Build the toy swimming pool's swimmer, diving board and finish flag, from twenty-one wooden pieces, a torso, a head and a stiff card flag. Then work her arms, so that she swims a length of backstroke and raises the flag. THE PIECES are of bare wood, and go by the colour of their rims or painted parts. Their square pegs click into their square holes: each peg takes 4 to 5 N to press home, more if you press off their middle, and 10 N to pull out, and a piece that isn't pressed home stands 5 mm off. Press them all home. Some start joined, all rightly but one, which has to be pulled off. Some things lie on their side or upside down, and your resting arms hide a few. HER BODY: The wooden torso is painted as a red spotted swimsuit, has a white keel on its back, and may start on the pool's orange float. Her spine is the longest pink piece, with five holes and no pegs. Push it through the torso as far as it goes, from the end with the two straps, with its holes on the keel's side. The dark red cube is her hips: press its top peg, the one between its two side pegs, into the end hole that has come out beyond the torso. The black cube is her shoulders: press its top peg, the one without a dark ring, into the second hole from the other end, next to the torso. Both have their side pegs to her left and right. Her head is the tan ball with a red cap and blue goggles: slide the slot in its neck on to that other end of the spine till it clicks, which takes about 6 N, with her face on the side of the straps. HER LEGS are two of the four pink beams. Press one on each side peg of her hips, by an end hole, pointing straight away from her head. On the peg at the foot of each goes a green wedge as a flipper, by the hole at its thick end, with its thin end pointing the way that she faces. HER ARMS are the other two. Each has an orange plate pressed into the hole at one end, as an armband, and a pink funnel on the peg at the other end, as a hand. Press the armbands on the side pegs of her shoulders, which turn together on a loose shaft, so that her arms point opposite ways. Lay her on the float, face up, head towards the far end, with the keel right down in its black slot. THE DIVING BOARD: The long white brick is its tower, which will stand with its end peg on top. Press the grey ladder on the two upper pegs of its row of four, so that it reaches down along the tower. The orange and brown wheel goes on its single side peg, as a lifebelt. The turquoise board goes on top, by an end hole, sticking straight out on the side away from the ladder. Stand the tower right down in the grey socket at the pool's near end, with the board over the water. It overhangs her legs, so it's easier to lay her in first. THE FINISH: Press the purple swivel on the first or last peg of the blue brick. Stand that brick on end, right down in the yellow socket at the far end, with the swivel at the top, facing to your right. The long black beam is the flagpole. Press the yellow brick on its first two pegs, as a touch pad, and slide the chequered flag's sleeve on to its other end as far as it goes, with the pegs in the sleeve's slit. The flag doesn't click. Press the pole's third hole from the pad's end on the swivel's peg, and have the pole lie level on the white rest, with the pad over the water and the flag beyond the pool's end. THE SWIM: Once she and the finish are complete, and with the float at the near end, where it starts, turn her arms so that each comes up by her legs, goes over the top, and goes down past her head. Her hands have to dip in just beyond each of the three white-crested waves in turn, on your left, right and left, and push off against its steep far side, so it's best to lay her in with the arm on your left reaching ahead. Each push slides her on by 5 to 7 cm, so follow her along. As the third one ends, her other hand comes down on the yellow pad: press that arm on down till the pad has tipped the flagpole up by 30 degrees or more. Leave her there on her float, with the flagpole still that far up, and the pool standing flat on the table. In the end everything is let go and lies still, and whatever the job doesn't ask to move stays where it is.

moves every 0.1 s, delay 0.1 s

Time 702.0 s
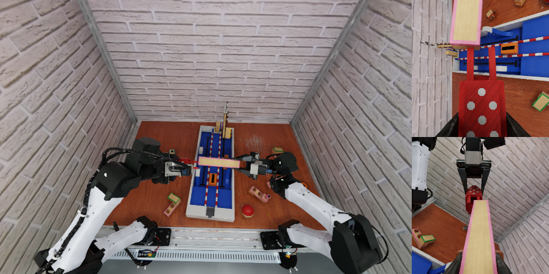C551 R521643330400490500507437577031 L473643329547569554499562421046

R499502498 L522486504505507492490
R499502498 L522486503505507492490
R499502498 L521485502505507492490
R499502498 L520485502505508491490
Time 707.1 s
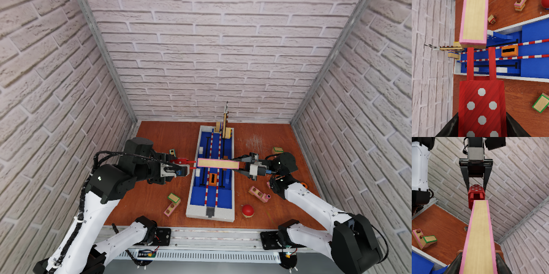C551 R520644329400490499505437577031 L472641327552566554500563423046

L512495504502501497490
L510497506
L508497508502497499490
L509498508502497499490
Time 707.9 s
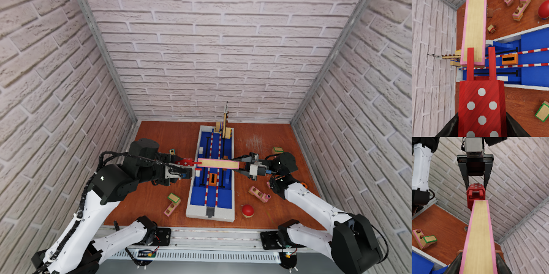C551 R520644329400490499505437578031 L477639326555564553499564424046

L502500508501497499490
L502499507
L503499507
L502500507
L502500507
L502500507
L502500507
L502500507
L502500507
L502500507
L502500507
L503500507
L503500507
L502500507
L502500507
L502500507
L502500507
L502500507
L502500507
L502500507
L502500507
L503500507
L503500507
L502500507
L502500507
L502500507
L502500507
L502500507
L502500507
L502500507
L502500507
L502500507
L502500507
L502500507
L503500506
L503500506
L502500506
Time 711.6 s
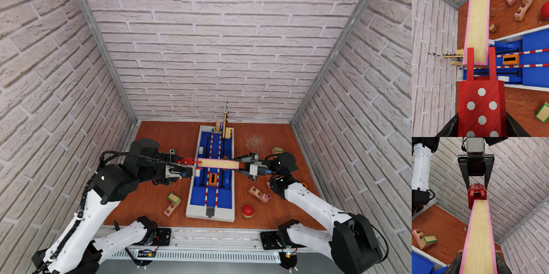C551 R520644329400490499505437578031 L477639327555563554500565424046

L502501505
L502501505
L501501504
L501501504
L501501504
L502502504
L502502504
L501502504
L501502503
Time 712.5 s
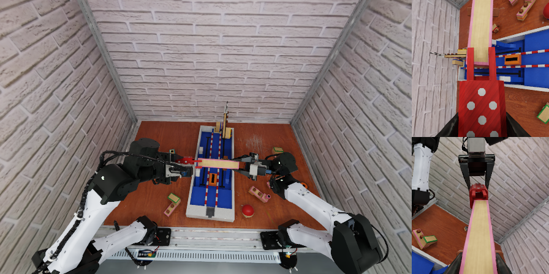C551 R520644329400490499505437578031 L477639327555563555501565424046

L501502503
L501502503
L501503503
L501502503
L501502503
L501502503
L502502502
L501502502
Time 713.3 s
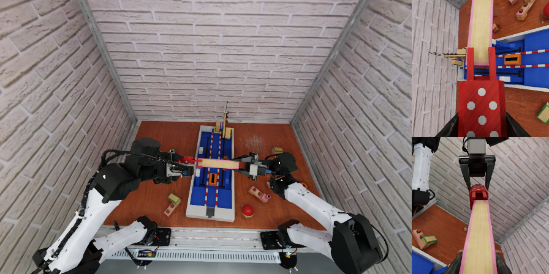C551 R520644329400490499505437578031 L477639328555564554501565424046

L501502502
L501502502
L502503502
L504503503499500501490
L504503503
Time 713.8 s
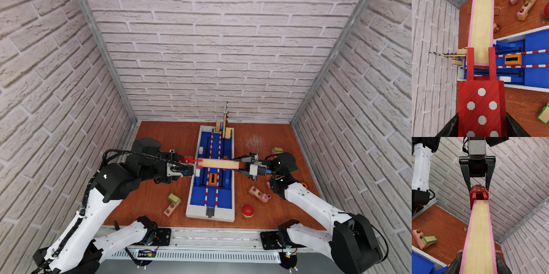C551 R520644329400490499505437578031 L478640328555564554501565424046

L503502502
hold
hold
L500498500
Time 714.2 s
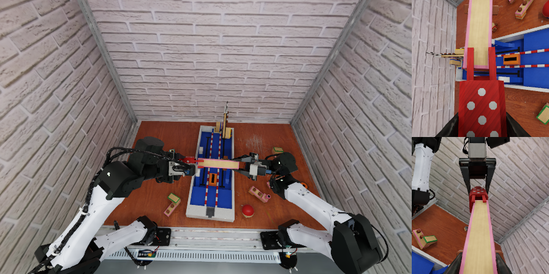C551 R520644329400490499505437578031 L478641329554565553500564423046

L500498500
L500498500
L500498500
L500498500
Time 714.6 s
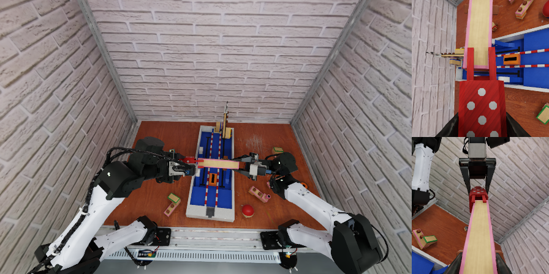C551 R520644329400490499505437578031 L478641329554565554500564423046

L500498500
L500498500
L500498500
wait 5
L501500501
L503501502501501499490
L504502503
L504504503
L505506502
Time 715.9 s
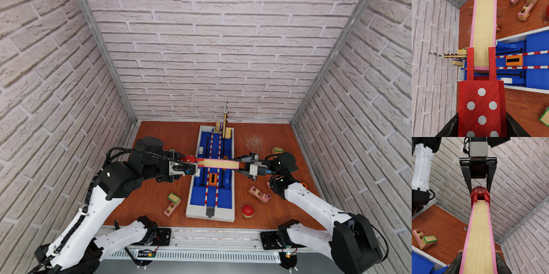C551 R520644329400490499505437578031 L479640330555563555501565424046

L506507501
L507507501
L508507501
L510506501498501500490
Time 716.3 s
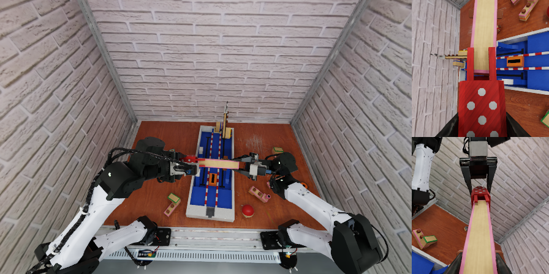C551 R520644329400490499505437578031 L480640329554563556501566425046

L511506501497502499490
R500500500499499500490 L511505501497502498490
L510504501498502498490
L509504500498502499490
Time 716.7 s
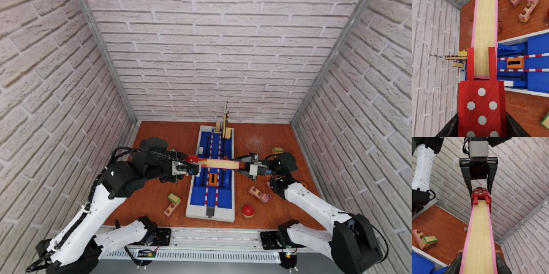C551 R520644329400490499505437578031 L481640330555563555501565424046

R499500499 L508504500498502499490
L507504500
L506503500
L505503501
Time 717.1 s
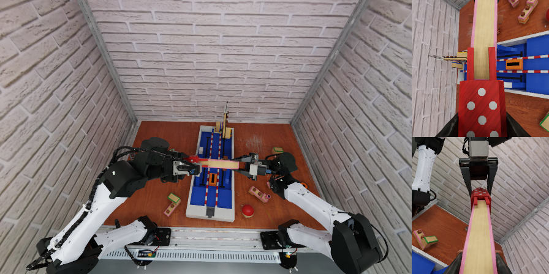C551 R520644329400490498505438578031 L482640329555563554501565424046

L505503502
R500500499 L505501503
L504500504500501499490
R500501497500498500490 L505498505
R500502496500497499490 L505496506501501499490
